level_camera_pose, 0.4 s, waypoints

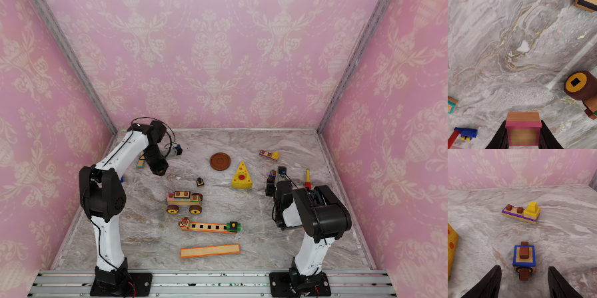R 224 818 513, 6 33 94, 100 0 -7, 53. L -281 762 515, 0 100 1, 57 1 -82, 31. Camera 872, -1 77 64, 100 1 0
R556705378506533594600500493053 L430691379500600501557501418031

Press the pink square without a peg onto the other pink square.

R556705378506533594600500493054 L439684361499600501519501402020
